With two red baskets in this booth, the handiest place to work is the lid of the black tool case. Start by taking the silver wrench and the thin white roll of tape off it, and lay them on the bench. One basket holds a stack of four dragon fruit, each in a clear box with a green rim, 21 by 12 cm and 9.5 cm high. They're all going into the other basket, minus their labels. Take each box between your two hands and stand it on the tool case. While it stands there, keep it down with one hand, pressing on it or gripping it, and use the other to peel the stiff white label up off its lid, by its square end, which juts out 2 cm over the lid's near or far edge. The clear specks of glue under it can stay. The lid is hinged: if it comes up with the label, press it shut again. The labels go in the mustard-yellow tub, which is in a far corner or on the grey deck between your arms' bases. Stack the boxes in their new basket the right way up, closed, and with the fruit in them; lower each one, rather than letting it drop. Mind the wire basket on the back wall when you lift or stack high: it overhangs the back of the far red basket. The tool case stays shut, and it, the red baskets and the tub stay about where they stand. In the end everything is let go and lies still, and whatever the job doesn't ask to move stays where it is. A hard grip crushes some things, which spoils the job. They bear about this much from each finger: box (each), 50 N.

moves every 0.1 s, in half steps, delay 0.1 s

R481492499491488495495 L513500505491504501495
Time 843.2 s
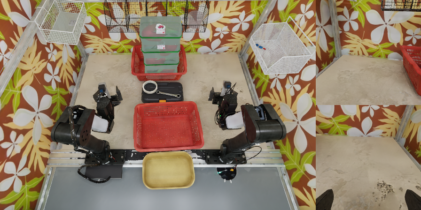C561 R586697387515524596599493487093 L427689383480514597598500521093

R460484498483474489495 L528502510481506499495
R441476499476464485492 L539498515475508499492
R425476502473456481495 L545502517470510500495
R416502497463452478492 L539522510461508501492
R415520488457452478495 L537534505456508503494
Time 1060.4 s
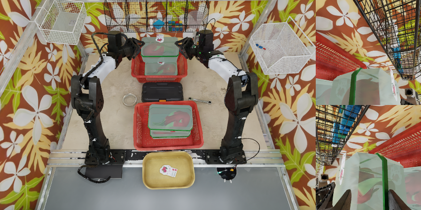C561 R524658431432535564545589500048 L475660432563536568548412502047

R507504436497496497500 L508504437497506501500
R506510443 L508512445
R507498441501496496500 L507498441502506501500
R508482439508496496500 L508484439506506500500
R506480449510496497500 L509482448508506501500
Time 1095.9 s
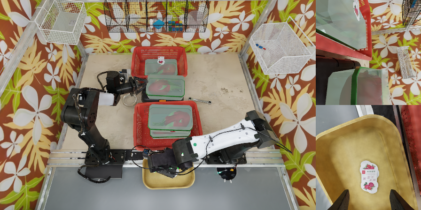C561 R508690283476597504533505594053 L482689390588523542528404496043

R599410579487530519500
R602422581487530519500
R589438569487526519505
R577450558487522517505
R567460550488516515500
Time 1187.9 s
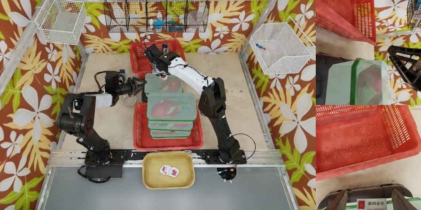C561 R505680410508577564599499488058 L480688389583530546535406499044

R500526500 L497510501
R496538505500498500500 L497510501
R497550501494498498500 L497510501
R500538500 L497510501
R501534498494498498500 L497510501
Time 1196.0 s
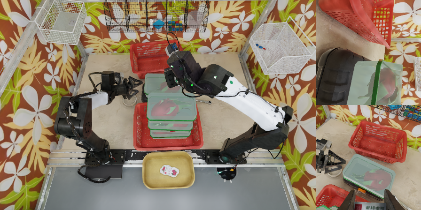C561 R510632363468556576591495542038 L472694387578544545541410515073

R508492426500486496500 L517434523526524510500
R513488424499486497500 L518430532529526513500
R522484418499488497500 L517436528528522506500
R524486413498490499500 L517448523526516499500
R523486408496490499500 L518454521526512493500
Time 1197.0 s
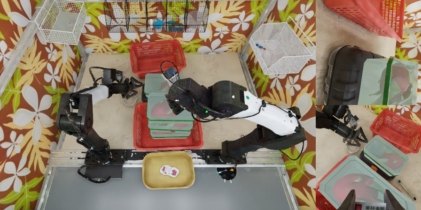C561 R509631331456564563577490563038 L471696387576554536553416513073

R526494446496496500500 L519432528530508488500
R526500441494496498500 L517434528528508487500
R521506420493490495500 L516438525526506488500
R518504445494494498500 L513444522522506491500
R514518450494496493500 L509458516517504494500
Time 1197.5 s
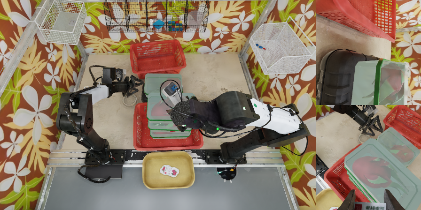C561 R510631316451567556569491572038 L473692389579548538550414505073

R511532447492494488500 L507470511512502496500
R506540427490488486500 L503484503507500498500
R506530449491492490500 L502494501
R507540452487492489500
R504552448484490486500 L498504499
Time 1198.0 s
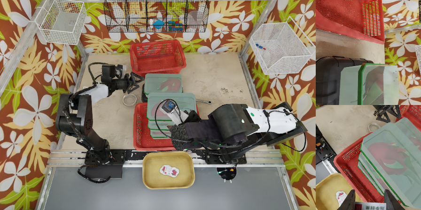C561 R510636306453573549564489576038 L474687391581544540548412498073

R501566434482484480500 L498506499
R497580433481482476500 L496506499
R495588438479482475500 L498506499
R493586444479482477500 L498506499
R488586446478482479500 L498506499
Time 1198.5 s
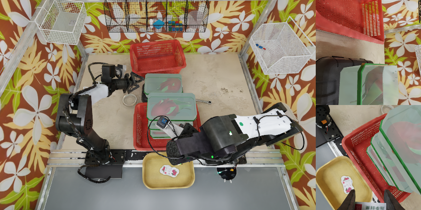C561 R510650295460584537554488584038 L474687391581544540548412499073

R483586447478480479500 L498506499
R485588449478478479500 L498506499
R484588451476478478500 L498506499
R484588451476478478500 L498506499
R483586453475480480500 L498506499
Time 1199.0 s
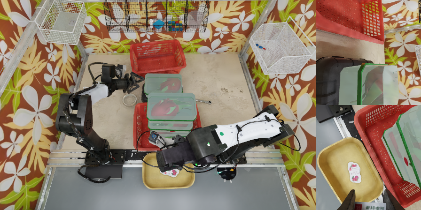C561 R508666287471593523542491590038 L474687391580544540548412499073

R484590456477480481500 L498504499
R487592459479482482500 L498504499
R489590462480482484500
R489592466483486487500
R491594473486488493500
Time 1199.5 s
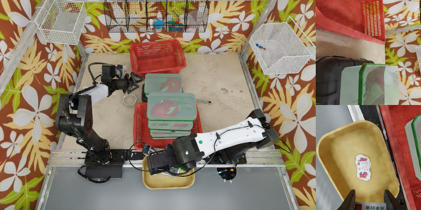C561 R506684281482598510532496595038 L474688391580544540549413499073

R493586478489490496500
R493586485492494499500
R492586488493496502500
R493580491495498502500
R495574492495498502500
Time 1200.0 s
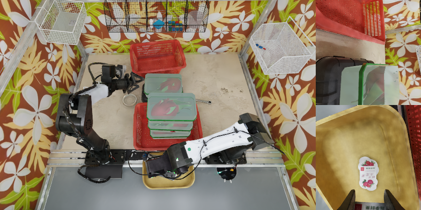C561 R506701279486599507529497596038 L474688391580544540549413499073

R492562493494498504500
R494554493494498504500
R496548494
R498536495
R501530496
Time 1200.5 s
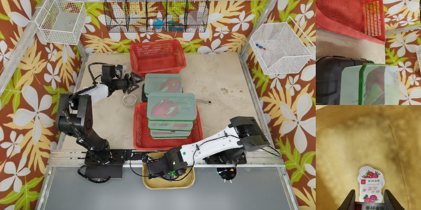C561 R505710278484599506529499596038 L474688391580544540549413499073

R505528498
R507530498
R509532499
R510530497
R511526500
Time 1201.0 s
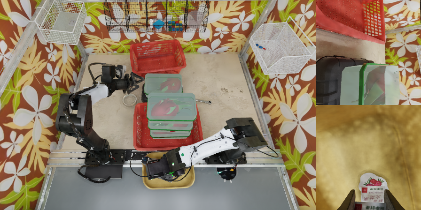C561 R504714278483598505529500596038 L474688390580544540549413500073

R511522500499500497514
R511518500
R513514500499500497512
R515512501
R515510499
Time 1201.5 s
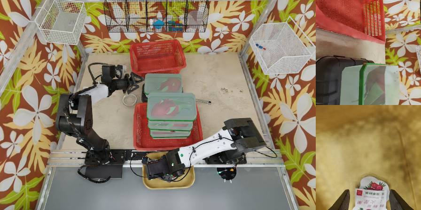C561 R504715278483598505529500596053 L474688390580544540549413500073

R513508500
R505502498
R504500500
R505500498
hold
hold
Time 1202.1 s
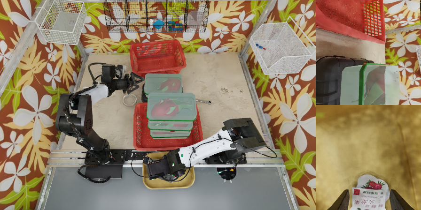C561 R506717278484599505529500596053 L474688390580544540549413499073

hold
R498496499
R498496499
R498496499
R498496499
R497496501
R497466501
R499434502
R500390500
R500360500
R511352506
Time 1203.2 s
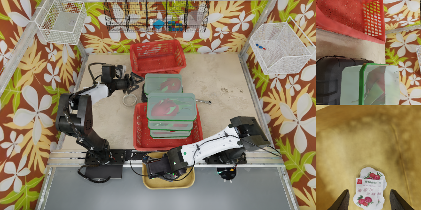C561 R503703277480598504529502596053 L474688390580544540549413499073

R527356514502502494500
R546366526504506495500
R555370535503510499500
R562372546502518505500
R563374555501522513500
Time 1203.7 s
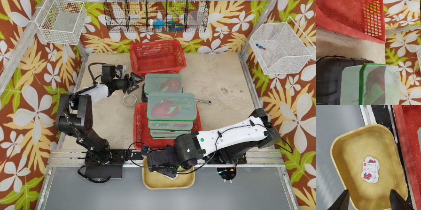C561 R506674280474596503532506595053 L474688390580544540549413499073

R563378562504526518500
R563380566504528523500
R558384575504530525505
R556390580500532528505
R550404591500536528500
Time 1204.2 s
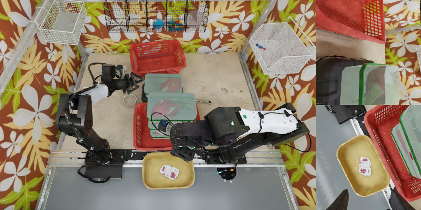C561 R516649293456589507546516587058 L474688390580544540549413499073

R544414595498536529500
R533434589497532526500
R524448579495524526500
R514462561496514522500
R503464561495512524500
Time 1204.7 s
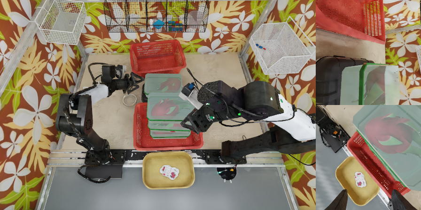C561 R525636313445581519565528570058 L474688390580544540549413499073

R495462566496512528500
R490464560498510529500
R488468566497510531505
R488472568497508531505
R486476567498508529500
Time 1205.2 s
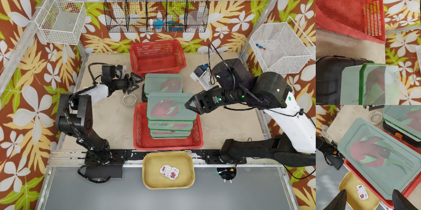C561 R529632329438574526572541556062 L474688390580544540549413499073

R482478570498508529500
R480480576497508531500
R480484576498510529500
R482488583498512529500
R481488585498512529500
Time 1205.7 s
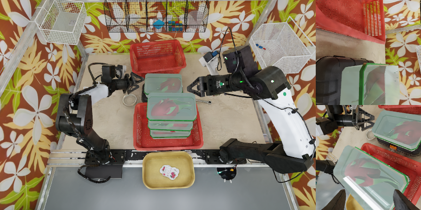C561 R531631343432566532572554543062 L474688390580544540549413499073

R484486584498514529500
R486494589495516530500
R490502590495516530500
R493504589495516530500
R494514590495516530505
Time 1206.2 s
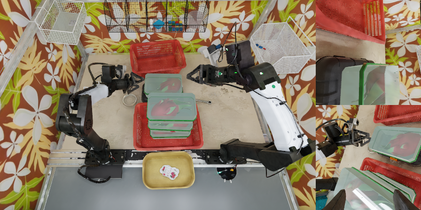C561 R533634359429558539569566528062 L474688390580544540549413499073

R495520588495514530505
R498526587494514528500
R501536579495512526500
R501544573495508524500
R502548563495506524500
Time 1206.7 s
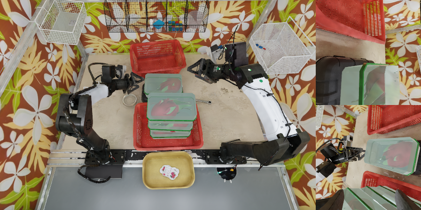C561 R536644373427553543563577513067 L474688390580544540549413499073

R503552556499504521500
R503556550499502519500
R503556544500500517500
R506558543500498517500
R506562541501498515500
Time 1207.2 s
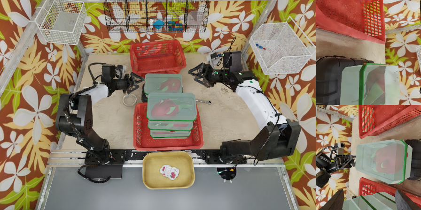C561 R539660380424550543556583503067 L474688390580544540549413499073

R505562538499498515500
R501566537499498515500
R499564536501498513500
R498560533501498513500
R497532526505496510500
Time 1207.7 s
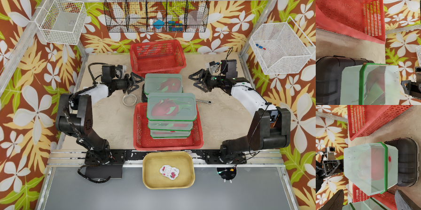C561 R541676384422548541551586495067 L474688390580544540549413499073

R485520522507496509505
R476514519510496508505
R474524514506496507500
R474526512505496504500
R474520512505498504500
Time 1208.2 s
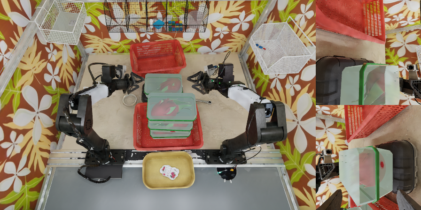C561 R539681386421545541548588496071 L474688390580544540549413499073

R476514512506498502500
R479514511
R481516512
R481520510
R481520510
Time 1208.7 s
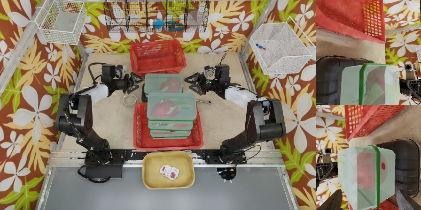C561 R536683386420544541547588497071 L474688390580544540549413499073

R484516509
R490510511
R492508510
R495508509
R493510508
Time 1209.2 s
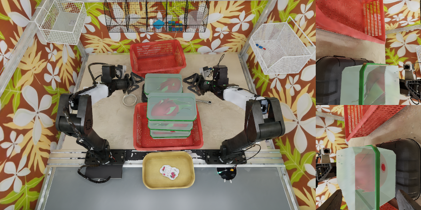C561 R535684387420544541547588497071 L474688390580544540549413499073

R493510508
R494508504
R497504503
hold
hold
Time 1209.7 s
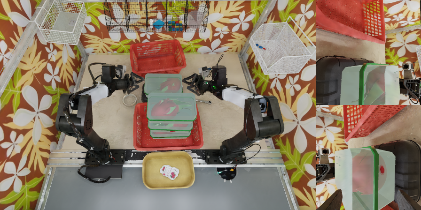C561 R534685387420544541547588498071 L474688390580544540549413499073

hold
hold
hold
R481502499 L518502498
R468504501 L530502498
R460506500 L537502497
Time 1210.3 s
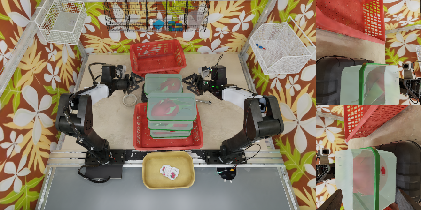C561 R532686387420544540547588499071 L476688390581544539549413499073

R469504503 L532502501500498500500
R478500507 L523502506
R482500508 L518502509
R486500508 L516504508
R489502507 L512504507
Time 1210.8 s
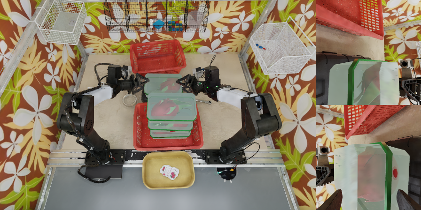C561 R526687387420544540548588498071 L482688389581544538548412498073

R490500505 L510504508
R490498503 L506502507
R491498501 L507502505
R492496499501500503495 L508500503500498500495
R492496499501500503495 L508500503500498500495
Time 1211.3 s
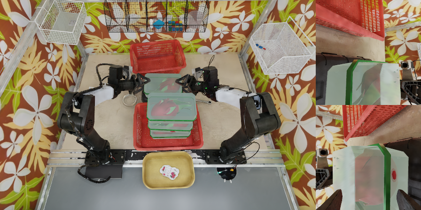C561 R526687388421545542548588497070 L482689390580545540549413499071

R492496499503498503490 L508498501500500500490
R490492498503496503490 L508496501499500497490
R491494497503496503490 L511494500499502497490
R489496494501494503490 L512492496500504496490
R491498490499494504490 L514492492500506496490
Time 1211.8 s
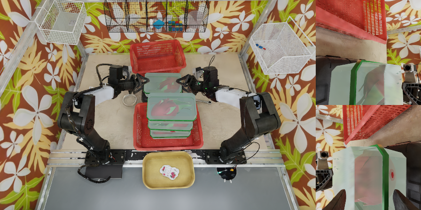C561 R526687389422544545548587498061 L481690391578546542550414500061

R489498490499494504495 L514494492500506496495
R488500487497492503490 L515496488497508497490
R488502485497492503495 L516496487497508497495
R487502484497492503495 L516496487497508497495
R493498485497492503495 L511494487497508497495
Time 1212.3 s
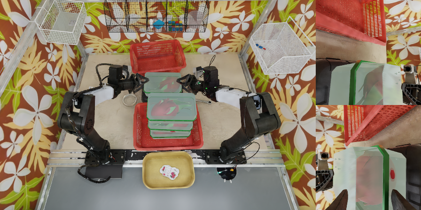C561 R526687390423544546548588498057 L481689392578545543550414500058

R497496484497492503505 L505492487497508497505
R499496485497492503500 L505492487497508497500
R497496484497492503500 L505492487497508497500
R497496484497492503500 L505492487497508497500
R497496484497492503500 L505492487497508497500
R497496484495492502500 L505492487497508497500
R497496484495492502500 L505492487497508497500
R497496486497492501500 L505492487497508497500
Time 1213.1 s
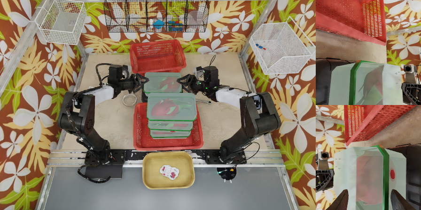C561 R527687390422543545548588498055 L481689392578546543550414500057

R497498486497494501500 L507492488498506495500
R496498488 L505492491499504497500
R496498492 L505492493
R496498494497496501505 L504492495
R495498496 L506494496
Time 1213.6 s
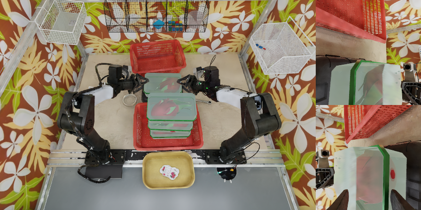C561 R527687388421544543548588498055 L481689391579546541550413500056

R495498496 L505494498
R496498499 L505494498
R494498498 L505494498
R494498498 L505492498
R494498498 L505492498
R496498499 L505494498
R496498499 L505492498
R494498498 L505492498
R494498498 L505494498
R496484499 L504482500
R496470499 L504472500
R496456499 L504462500
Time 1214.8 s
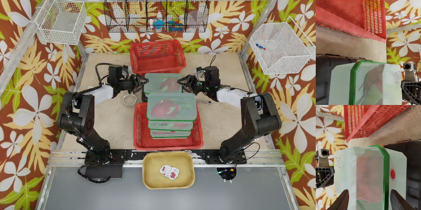C561 R527686388421545542548588497053 L481689390579547539550414501056

R495444502 L504450501503500497505
R495428509508502503505 L504436506508500496500
R494414515513502505500 L505424510510500495500
R494394521518502504500 L505406515515500495505
R493378525521504506505 L505390515518500496500
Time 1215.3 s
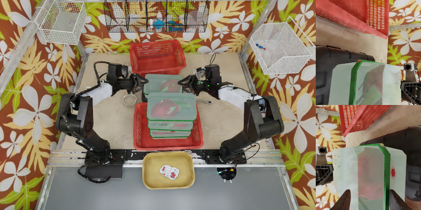C561 R527683384421550537550586490050 L481686388579550536551414507053

R494370523523504506500 L505382515519500494500
R494370521523502506500 L507380511519500494500
R495374519521502506500 L507384509517500495500
R495376519519502505500 L508388507517500495500
R496376518521502506500 L506388507517500495500
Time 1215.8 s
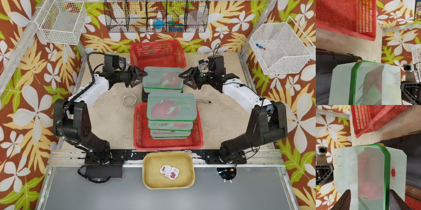C561 R527667385421549537549586490049 L480670389579549537551414506051

R494376515521502506500 L507388505517500495505
R495376513521502506500 L508386503517500495500
R495376513521502506500 L508386503517500495500
R495376513521502506500 L508386501517500495500
R496378511521502506500 L508388501516500497500
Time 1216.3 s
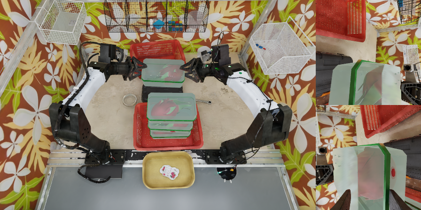C561 R527653385421549537549586490049 L480656389579548537550414505051

R496380511521502506500 L507390498514500497500
R496384511519502505500 L507394498514500497500
R497390508518502504500 L508402496511500498500
R498398506514502503500 L508412495509500499505
R498408499512504502500 L511422487
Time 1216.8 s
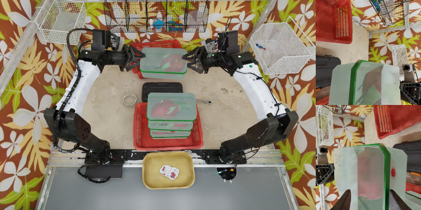C561 R528634383421546539548587494049 L481636387580546539549413501048

R499416491510504502500 L511430481
R502424477510504502500 L514438469
R505428470512504502500 L515440461
R508436456512506502500 L516450446506496500500
R509438441516506502500 L516450433510496502500
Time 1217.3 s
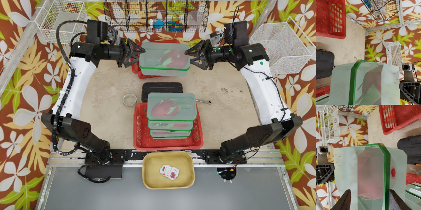C561 R529625376421548537548587490049 L482628380580547536549413505048

R508442433521504501500 L516454423515496501500
R509452431521506501500 L518466423515496501500
R510470440517506500500 L517482432511496500500
R508480450515506501500 L517492442510494502500
R508482462516506502500 L515494454511494500500
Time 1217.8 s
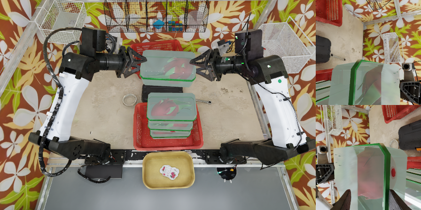C561 R532619356421547538548587492049 L485622360581547536549413503048

R505482470516508502500 L514494462511492500500
R504480478517508500500 L513492471513492500500
R504478484519508501500 L513490477513492500500
R505478491519508501500 L514492486513492500500
R504482495517510500500 L512494490513492500500
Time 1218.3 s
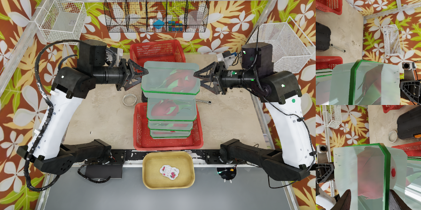C561 R534619342420547537548587492049 L487622347581548535550413503048

R504484500519510501500 L513498494513492499500
R502486501518510503500 L511502498513490499500
R500502511520510503500 L512516507513490499500
R501512520520510503500 L512526515514490497500
R500520534522512504500 L510532529516488497500
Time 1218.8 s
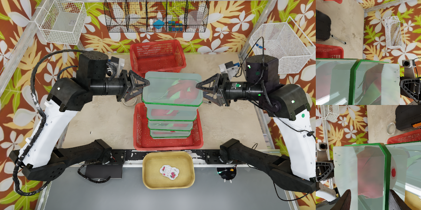C561 R535624332419548534549587491049 L488626336582549531550414503048

R498514546525514503500 L509526540518486496500
R498498552526514503500 L509508546521486495500
R498492552528514504500 L507500545523486496500
R500490553528516504500 L507492545525486495500
R500490551528516504500 L507492543525486495500
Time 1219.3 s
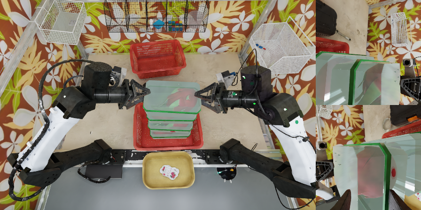C561 R535631331419548533548587491049 L488634335582549530551414504048

R500486551527516502500 L507488543524486494500
R500490551523518500500 L507490543519486494500
R500494551521518501500 L507492543517486495500
R501500549519518501500 L506496541515486495500
R501504549517518500500 L507498539515484495500
